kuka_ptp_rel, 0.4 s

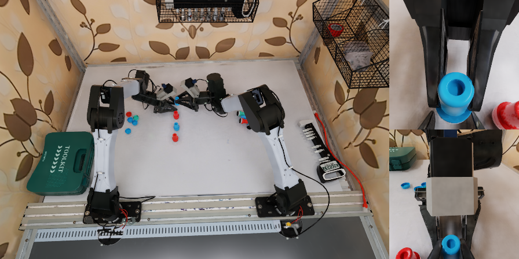R joints 26 141 88 33 -56 -17, 458 72 61, 10 98 -18, 99 -10 1, 17. L joints -9 142 103 -41 60 77, 460 91 13, -3 -87 -49, -100 3 1, 37. Camera -174 10 831, 52 -1 -85, -3 -100 -1

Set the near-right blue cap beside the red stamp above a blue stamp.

R: PTP_REL {A1 0.15, A2 2.61, A3 -0.12, A4 3.23, A5 0.70, A6 0.05}
R: GRIP(3.5)
L: GRIP(37.1)
